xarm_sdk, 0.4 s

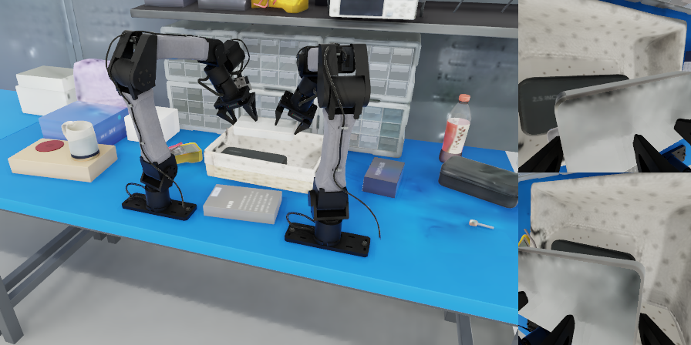R 290 -47 165, 25 44 -86, 13 -90 -42, 60. L 289 84 169, 26 -38 -88, -5 -92 38, 66. Camera -820 -332 635, 83 28 -48, 32 -95 0
right.set_servo_cartesian([290.2, -47.2, 164.7, -154.2, -16.1, 0.4])
right.set_gripper_position(557)
left.set_servo_cartesian([288.6, 84.1, 169.0, 156.5, -15.2, 3.2])
left.set_gripper_position(610)

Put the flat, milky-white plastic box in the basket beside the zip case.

right.set_servo_cartesian([336.3, -36.0, 165.2, -153.3, -16.5, 0.5])
right.set_gripper_position(555)
left.set_servo_cartesian([321.4, 68.9, 162.3, 153.2, -11.1, -1.2])
left.set_gripper_position(608)
